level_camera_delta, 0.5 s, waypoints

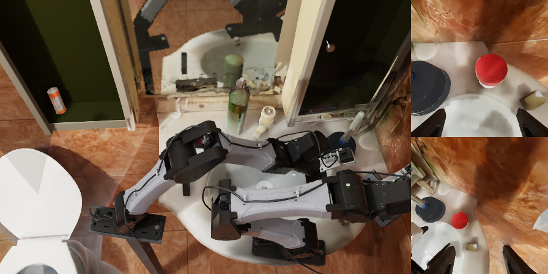R 419 800 309, 62 67 40, 55 0 -84, 59. L 369 963 431, 81 58 0, 0 -1 -100, 86. Camera 1051, 0 87 50, 100 0 0

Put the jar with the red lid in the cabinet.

R500500500500500500499 L522509488500506496502
